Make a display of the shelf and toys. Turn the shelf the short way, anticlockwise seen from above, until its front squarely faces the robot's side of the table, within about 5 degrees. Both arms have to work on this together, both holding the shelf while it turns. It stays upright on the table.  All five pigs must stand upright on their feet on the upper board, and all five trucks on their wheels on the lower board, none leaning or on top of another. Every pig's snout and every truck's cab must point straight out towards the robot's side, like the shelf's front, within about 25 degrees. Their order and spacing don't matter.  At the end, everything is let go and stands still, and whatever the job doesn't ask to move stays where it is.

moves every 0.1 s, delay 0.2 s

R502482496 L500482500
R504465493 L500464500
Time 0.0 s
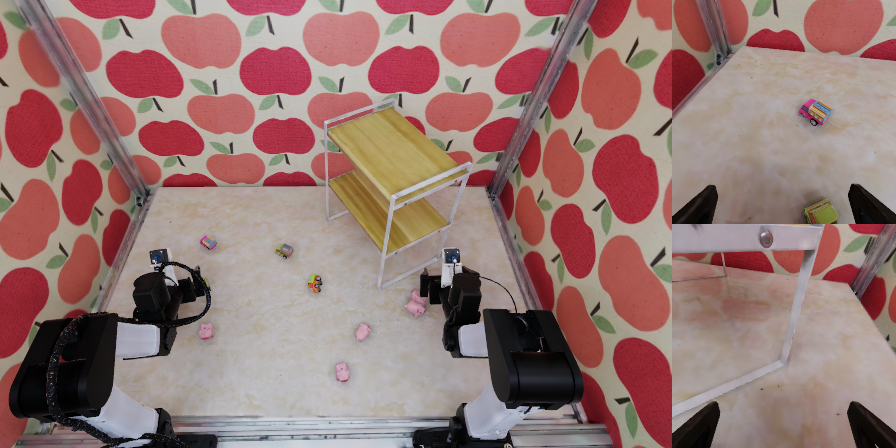C551 R573705376508539592599487497093 L402705374485541590598498518094

R502459493503502507500 L508452504502506504500
R500466496505504514500 L516449510504512509500
R496484498504505521500 L526469511502518512500
R494490499504505525500 L535485510500522514500
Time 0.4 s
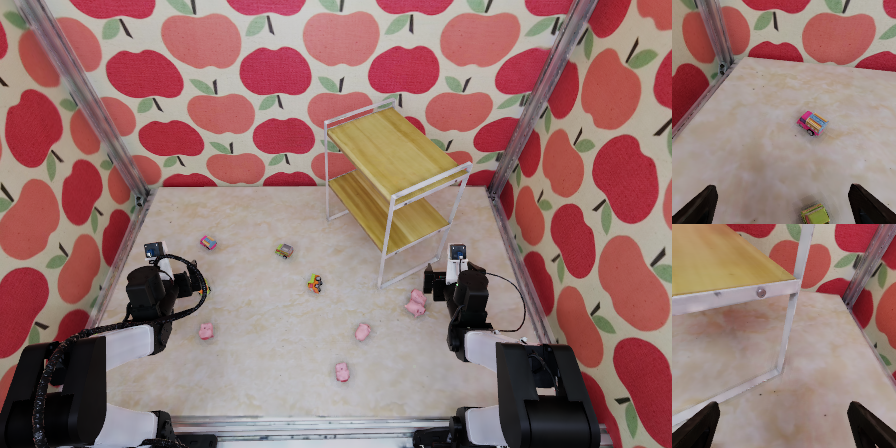C551 R573694373508535593599491494093 L402693375486537592599500515094

R491485500508506526500 L539489511502524515500
R488483500510506527500 L540486514506524516500
R486484499511506528495 L540486517508525516500
R486484499512507528495 L540485518511525517500
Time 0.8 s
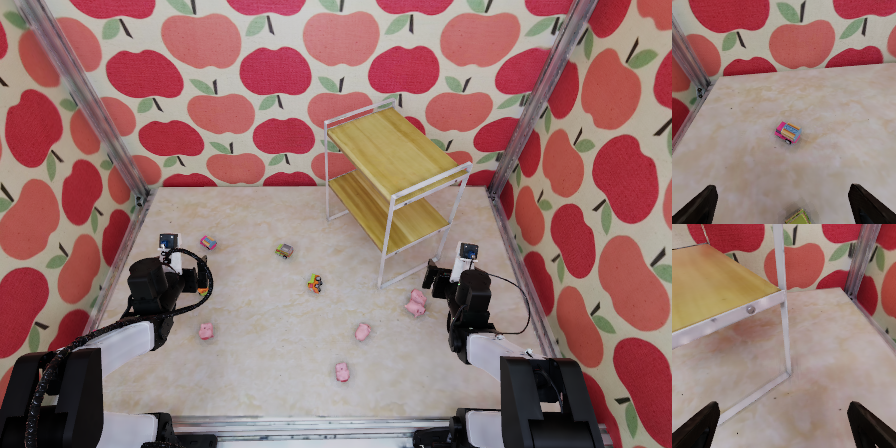C551 R572693372507535593599511489093 L411692377498539592599511497094

R487481500514508528495 L540480520514524516495
R488478501515509528500 L541477520516524516495
R489478502515509528500 L541475520517524516500
R490480502515510528500 L540475520518524516500
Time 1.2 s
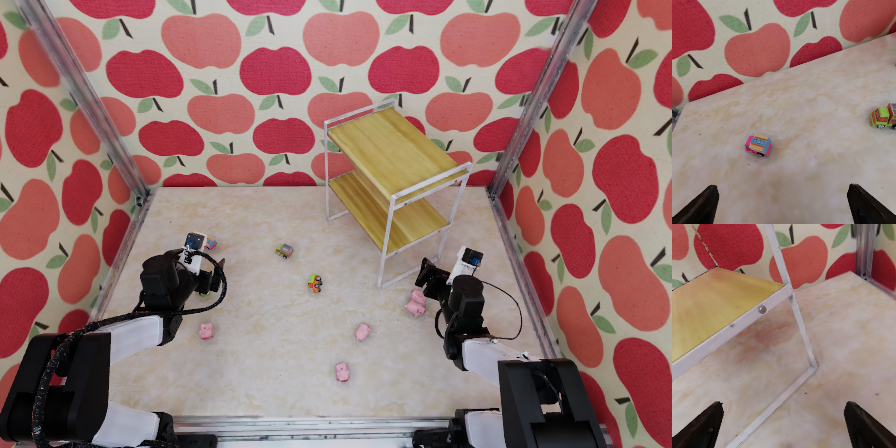C551 R566692371502531595590540485087 L423694381516537591592526473090

R490483501514510528500 L541476519519524515500
R490485501513510528500 L541478518519524515500
R491484501514510528495 L542478517520524515500
R492483501514511528495 L542477517521523515500
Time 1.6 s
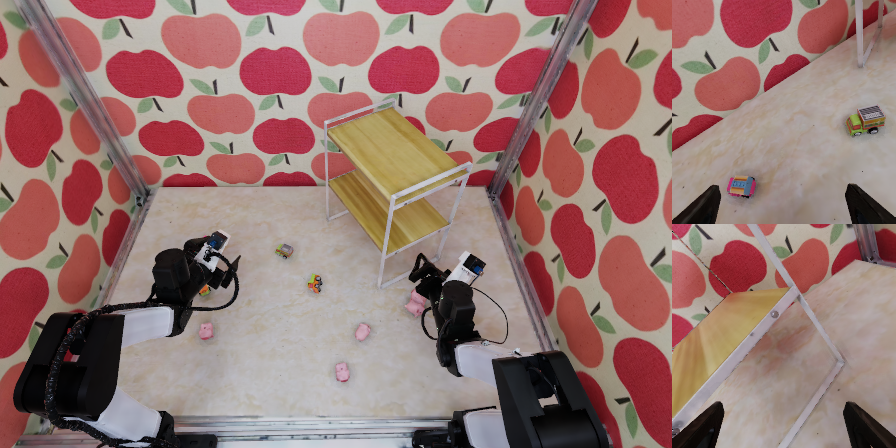C551 R561690371503524597576563483087 L434693385532532589580542456090

R492485500514511528495 L543477516521523514495
R493484500515511528500 L543479515522522514495
R493484500515511529500 L542480514522522513500
R494484499514511529500 L541481514522522513500
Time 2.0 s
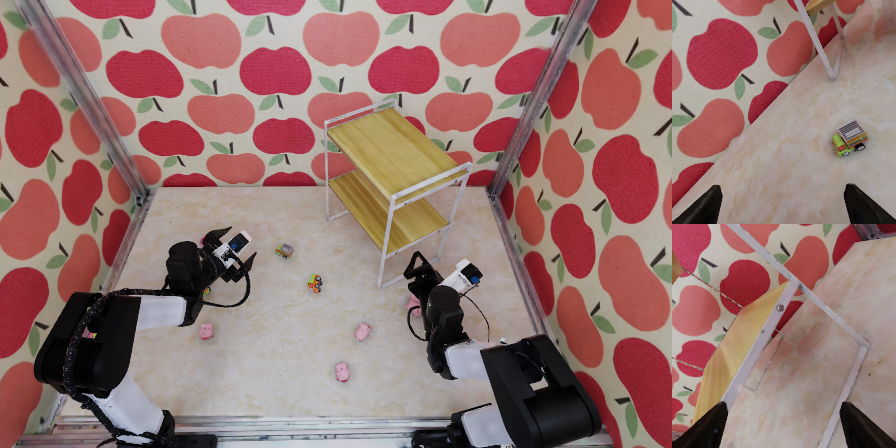C551 R556689371505517598556581483081 L446692390547526585562558448085

R493483499515511529500 L541481513523522512500
R493484499514511529500 L542481513524521512500
R493486499514511529500 L543483511524521512500
R493483500514512529500 L542484510524521512500
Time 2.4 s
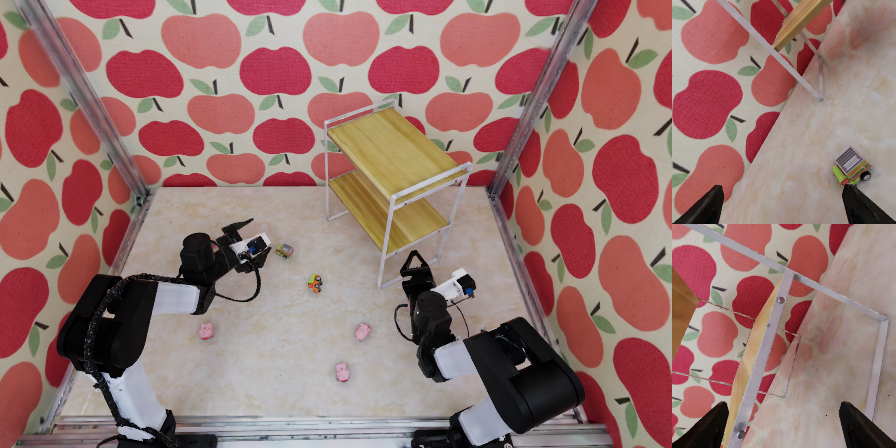C551 R552689370509511599532594487081 L457691395560520577543573448085

R489482501514511526500 L541484510524520511495
R485481502513510522500 L541485510524520510495
R490483502510507516500 L541488509524520510500
R498486502507506510500 L541489508524520509500
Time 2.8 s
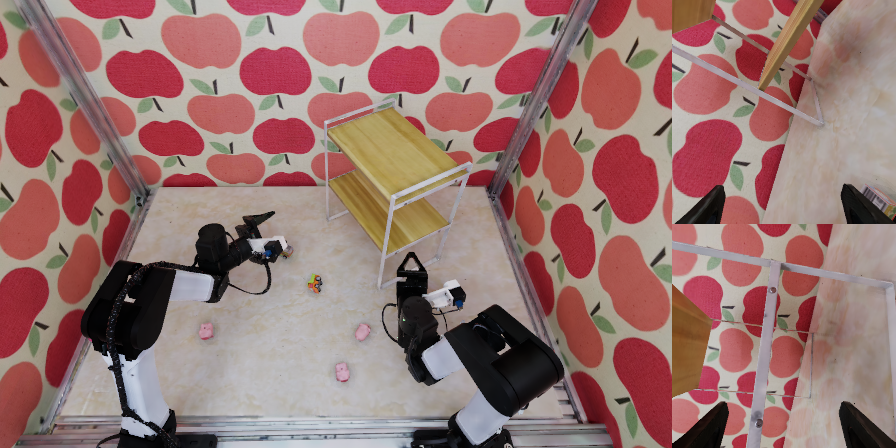C551 R546688369515506599509599493081 L468689399572514568525586456081

R504489502505505506500 L540490507525519509500
R503490502504504504500 L540490507525519508500
R501491503504502503500 L529491503519514506500
R500491503503502502500 L526492502518513505500
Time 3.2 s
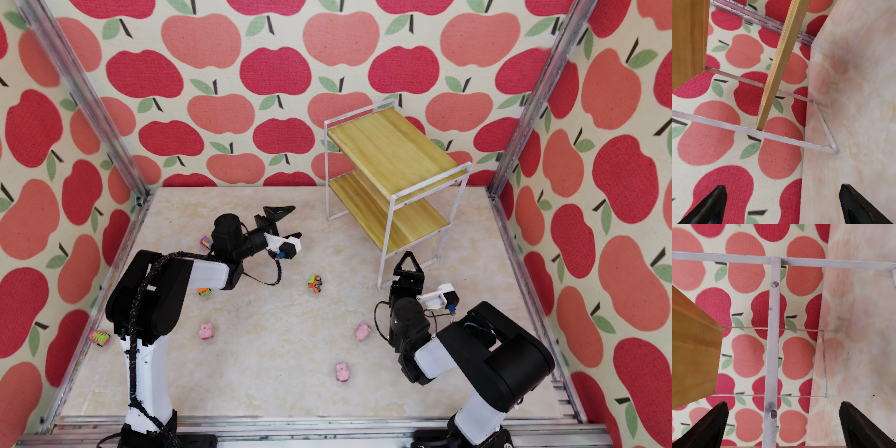C551 R545686369517504598502600496081 L479689403581509558512595469081

R500491503503501502500 L524493502516512505500
R500492503503501501500 L525494504516511504500
R500492503503501501500 L519497501511509503500
R499492503503501501500 L517499500507507502500
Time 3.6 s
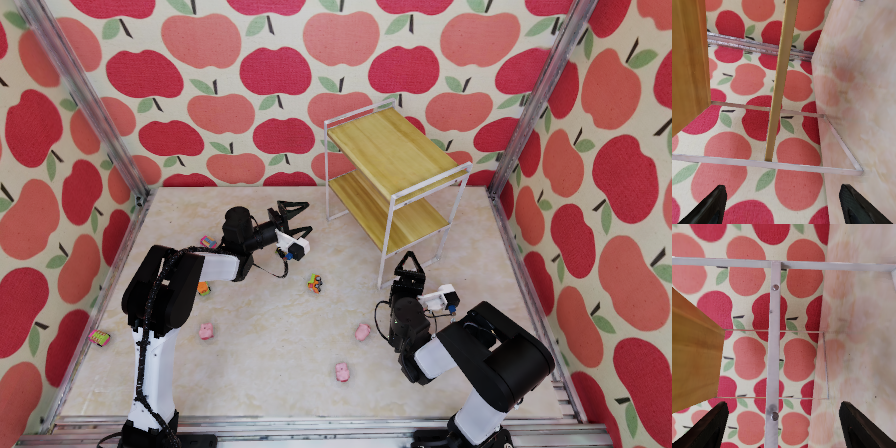C551 R546686369518504598501600496081 L486687406587504549503599485081

R499492503503501501500 L514499501505506502500
R499492503503501501500 L514499502504505501500
R499492503 L514500502503505501500
R500492503 L514502501502504502500
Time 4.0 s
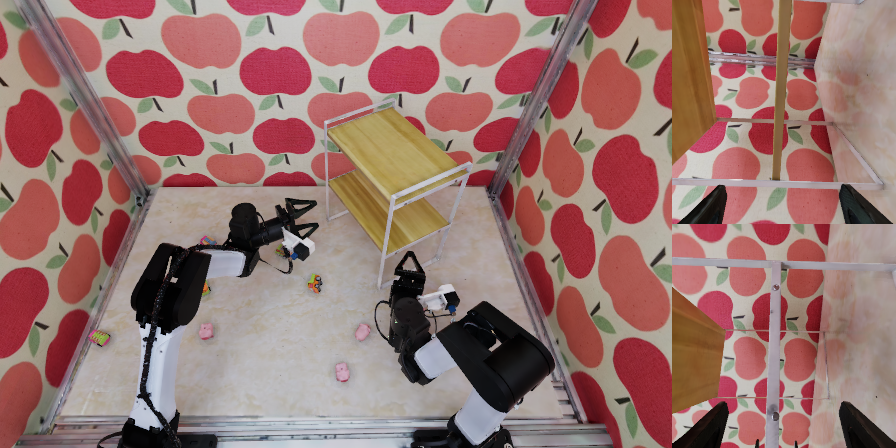C551 R546686369518503598501600496081 L491686407589502545501600494081

R500493503 L514502502502504502500
R500496502 L513502502502504501500
R500497502 L510502501501503501500
R500498502 L507504500
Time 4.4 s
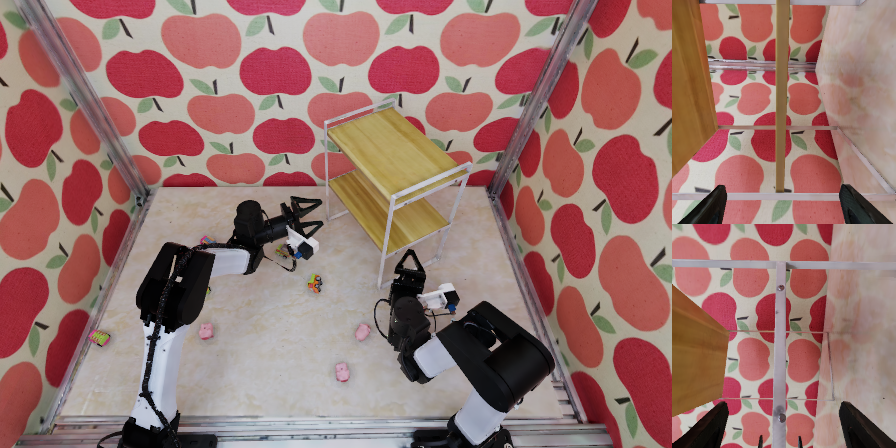C551 R546685369519502598500600498081 L493685407590502543499600497081

R499498502 L505503499
R499498501 L504502499
R499498501 L504502500
R500499501 L504501499
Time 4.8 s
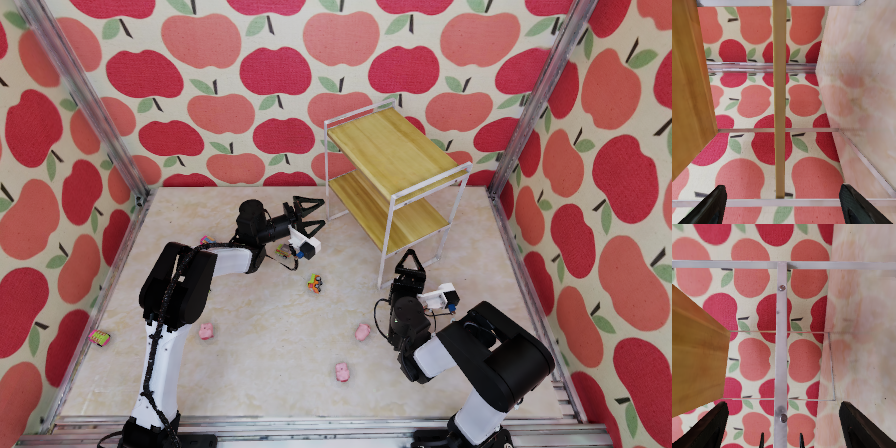C551 R546684369519501598499600499081 L495686408591502542499600498081

R500499501 L504502499
R500499501 L504501499
R499499501 L504501499
L504501499
L504501499
L504501499
L504501500
L503501500
L502502500
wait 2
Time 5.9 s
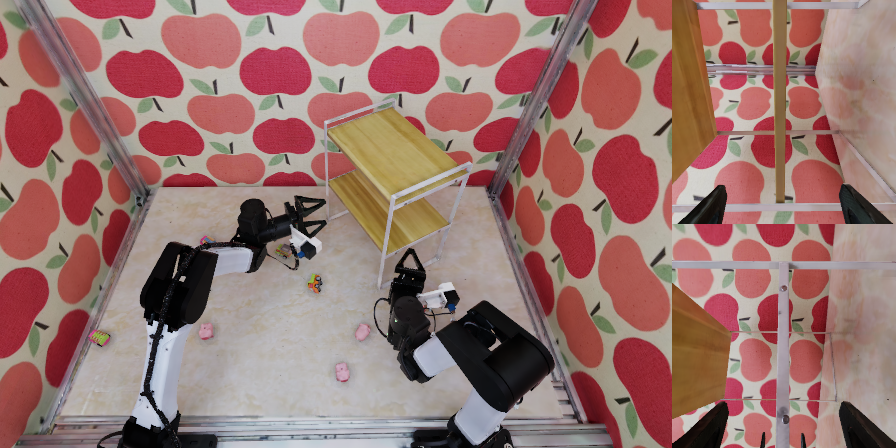C551 R546684369519501598499600499081 L495686408591502541499600498081

hold
hold
R507500513500499500486 L512499505500501500486
R513499526500498500486 L524497511500500500486
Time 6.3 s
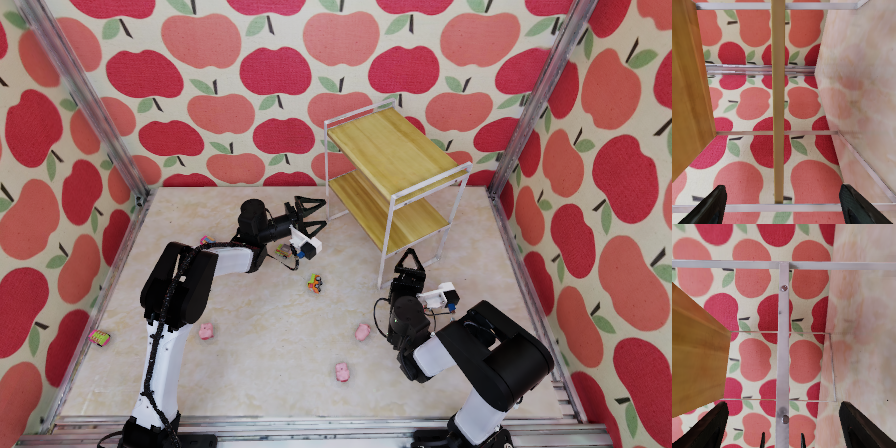C551 R546684369519501598500600499081 L496686408591502541499600497081

R517499535500497500482 L532496514500500500481
R513501534499495500489 L532499514499499500488
R504504526498493499494 L522502513498497501493
R500507521497493499491 L514504514498496501492
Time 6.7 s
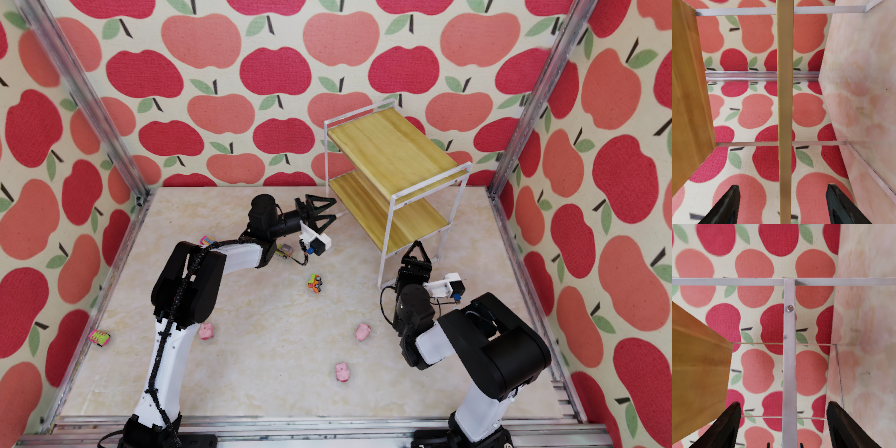C551 R551682377523499597499600501060 L504684410593501537499600500059

R498507518496494499491 L509504514498495501492
R499507517497495499494 L508502513499496501495
R499506513497496499500 L505502510499496500500
R499507511497497499491 L505502508499497500492
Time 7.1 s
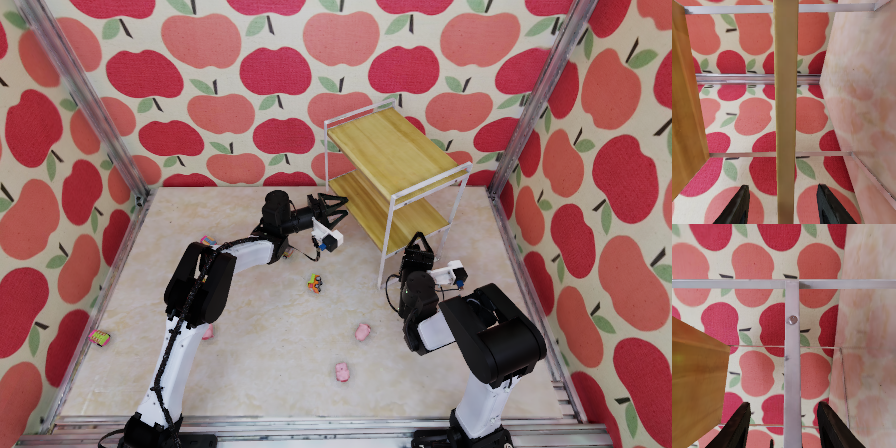C551 R553682385519499598499600501048 L511685413593502537499600499049

R499506509497497499492 L504502508499496500492
R500505510497498500495 L505501509499497500500
R501505510497498500500 L506500508499497500500
R501506510497498500500 L506499508499497500500
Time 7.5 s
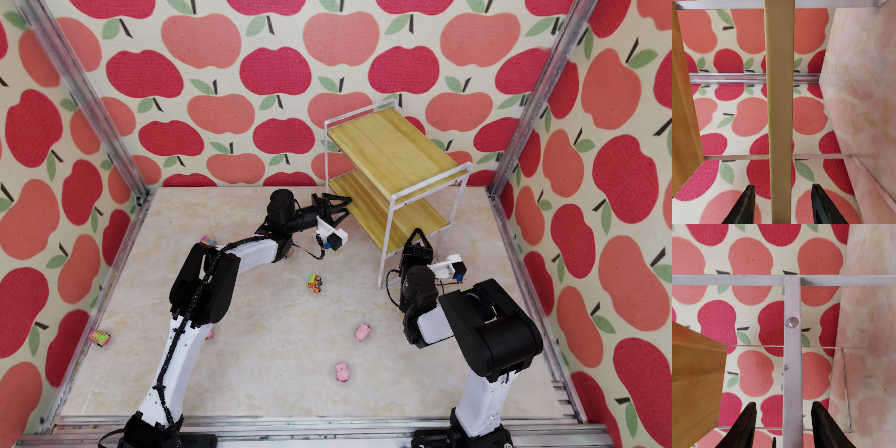C551 R553683387518499598499600501040 L513686414593502537498600498041

R500506509497498500500 L504500507499497500500
R500507506497498500500 L502500506499497500500
R499506503498498500500 L499500506499497500500
R500505502498498500460 L498500505499497500460
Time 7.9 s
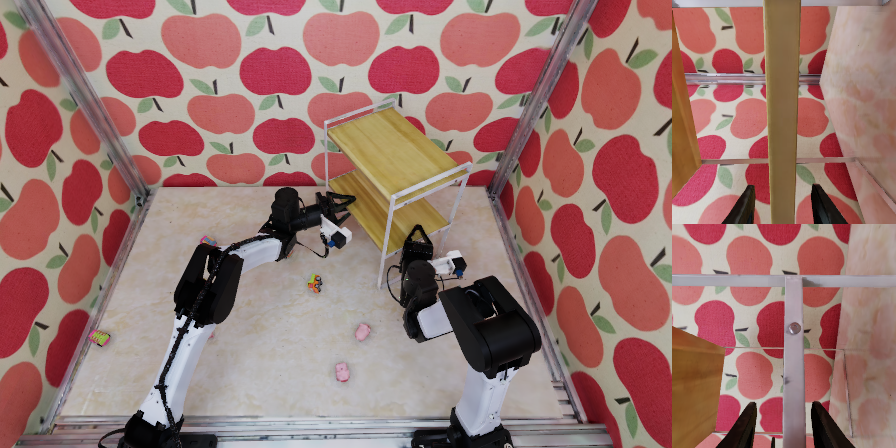C551 R553683390518500598499600500040 L515685415593502537498600498041

R500505501498498500460 L498500505500497500460
R500503501499499500482 L498499505500497500482
R500500501499499500487 L497501505499497500488
R500500501499499500487 L497501505499497500488
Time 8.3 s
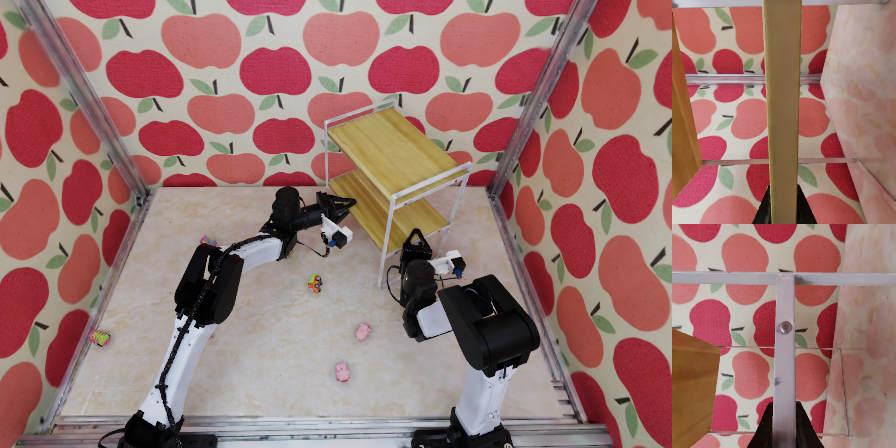C551 R553684391517501598500600499014 L516685415593502537498600499014

R500500501499499500487 L497502505498497500488
L498501505498497500490
L498502505498497500490
L498501505498497500490
L497502505498497500490
L497502505498497500490
L497502505498497500490
L497502505498497500490
L497502505498497500490
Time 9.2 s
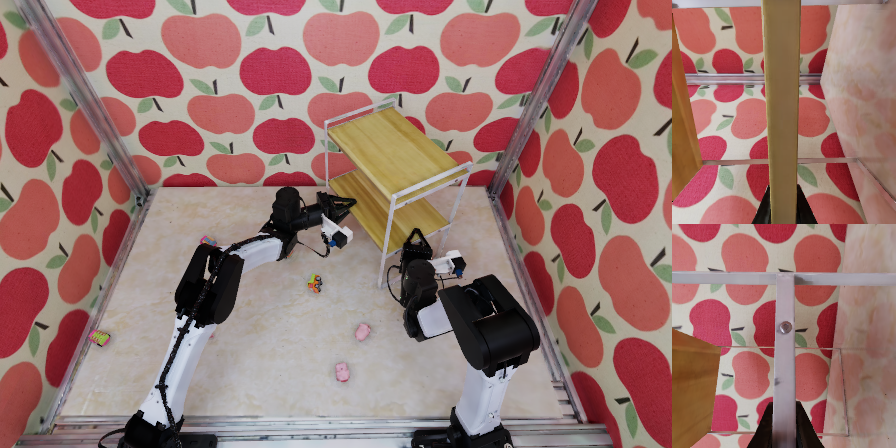C551 R554684391517501599499600499014 L516685415593502537498600499014

L497502504499497500490
L497502504499497500490
L497502504499497500490
L497502504
